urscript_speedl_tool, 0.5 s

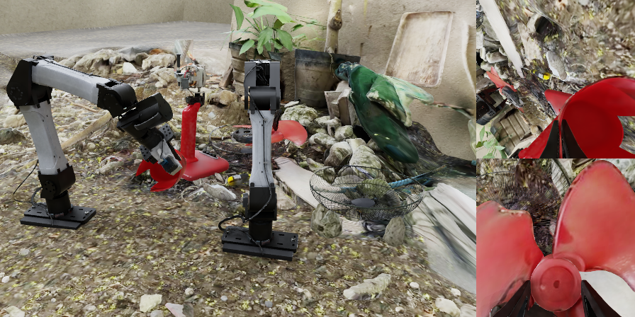R 108 456 1306, 22 91 35, 89 -5 -45, 57. L -173 435 981, 50 74 44, -76 63 -18, 5. Camera 622, 0 41 91, 100 0 0

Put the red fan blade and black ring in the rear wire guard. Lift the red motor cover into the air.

speedl(in_tool([-0.039, 0.114, -0.034, -0.12, -0.02, 0.17]), a=5) # right
rq_move(209) # right
speedl(in_tool([-0.012, -0.051, 0.030, 0.21, 0.17, -0.40]), a=5) # left
rq_move(255) # left
